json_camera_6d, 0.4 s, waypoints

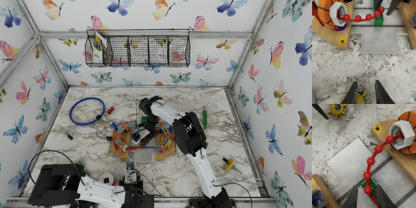R -64 197 903, -33 86 40, -78 -49 40, 31. L -104 336 814, 0 -22 98, 100 0 0, 29. Camera 883, 0 -63 -78
{"right": {"position": [-0.064, 0.197, 0.903], "rotation": [-0.538, 0.176, -0.824, -0.775, -0.488, 0.402], "gripper": 0.031}, "left": {"position": [-0.104, 0.336, 0.814], "rotation": [-0.002, -0.977, -0.215, 1.000, -0.002, -0.004], "gripper": 0.029}}

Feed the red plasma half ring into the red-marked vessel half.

{"right": {"position": [-0.067, 0.198, 0.906], "rotation": [-0.548, 0.173, -0.819, -0.764, -0.502, 0.405], "gripper": 0.032}, "left": {"position": [-0.105, 0.336, 0.814], "rotation": [-0.002, -0.976, -0.217, 1.000, -0.002, -0.003], "gripper": 0.029}}
